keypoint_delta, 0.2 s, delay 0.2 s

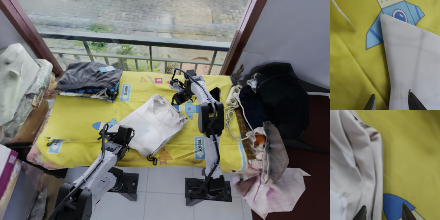R 77 936 613, -49 87 7, 69 33 64, 38. L -216 936 368, -19 82 54, 52 -38 76, 37. Camera 976, 2 86 51, 100 -2 0

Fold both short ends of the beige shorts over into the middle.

R501521496506501499499499490 L499512500497505493502499500
